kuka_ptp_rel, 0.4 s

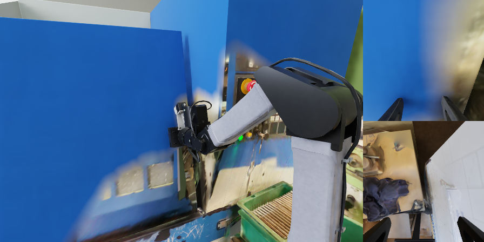R joints -13 76 99 -85 -5 -11, 271 -353 327, 48 -1 -88, 0 -100 2, 92. L joints 107 97 54 29 9 1, -127 803 210, -13 96 -24, 99 14 1, 54. Camera -262 179 450, 23 93 -28, 97 -24 0

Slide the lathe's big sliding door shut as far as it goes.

L: PTP_REL {A1 -0.76, A2 -0.02, A3 -0.29, A4 0.47, A5 -0.61, A6 -0.01}
L: GRIP(54.0)
